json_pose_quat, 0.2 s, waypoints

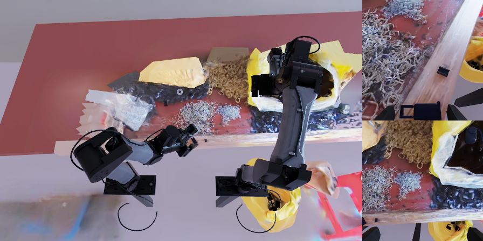R 276 -274 306, 48 -1 -88, 0 -100 1, 92. L 191 -27 29, 42 -71 -56, -86 -52 1, 58. Camera -179 13 939, 46 1 -89, 1 -100 0
{"right": {"position": [0.276, -0.274, 0.306], "rotation": [0.006, 0.968, 0.004, 0.250], "gripper": 0.092}, "left": {"position": [0.191, -0.027, 0.029], "rotation": [0.233, 0.771, -0.434, 0.404], "gripper": 0.058}}

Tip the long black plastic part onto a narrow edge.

{"left": {"rotation": [0.229, 0.771, -0.435, 0.405], "gripper": 0.053}}
